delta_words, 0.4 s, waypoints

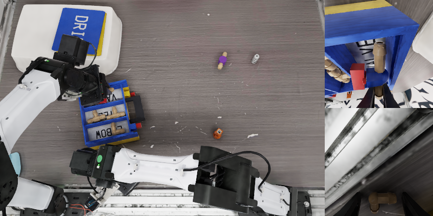R -125 835 86, -1 100 1, -75 -2 66, 62. L -174 760 322, 36 91 19, -16 -14 98, 14. Camera 851, -2 94 33, 100 2 0

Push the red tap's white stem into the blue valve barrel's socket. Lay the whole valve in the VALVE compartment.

R left 1 tipaway 0 close 40 L right 0 tipaway 0 open 12
